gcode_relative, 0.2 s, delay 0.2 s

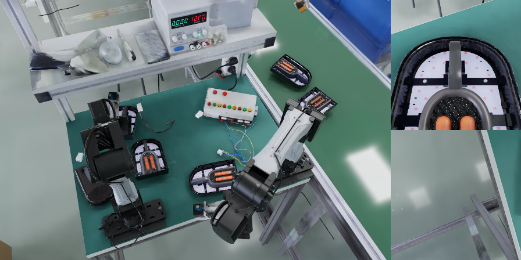R -160 20 168, 14 8 -99, 93 -36 10, 78. L 364 241 71, 68 -29 -68, -39 -92 0, 71. Camera -425 224 1031, 55 -20 -81, -34 -94 0

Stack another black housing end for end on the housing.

T1 G91 G1 X0.0 Y0.0 Z0.0 A0.0 B0.0 C0.0 S79.2
T2 G91 G1 X-0.4 Y0.2 Z-3.6 A0.0 B0.0 C0.0 S70.4
